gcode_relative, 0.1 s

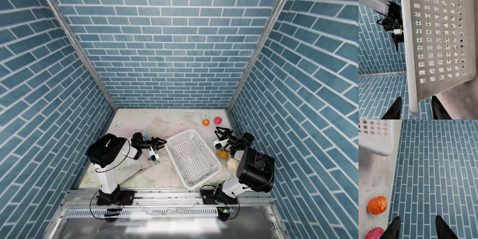R 364 -329 178, 72 69 -3, 1 4 100, 45. L 302 32 102, 8 -99 -7, 3 7 -100, 41. Camera -57 -61 801, 64 -1 -77, -1 -100 1

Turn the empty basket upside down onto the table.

T1 G91 G1 X0.0 Y0.0 Z0.0 A0.0 B0.0 C0.0 S44.4
T2 G91 G1 X-0.6 Y0.0 Z-0.4 A0.1 B-0.1 C-0.1 S0.0
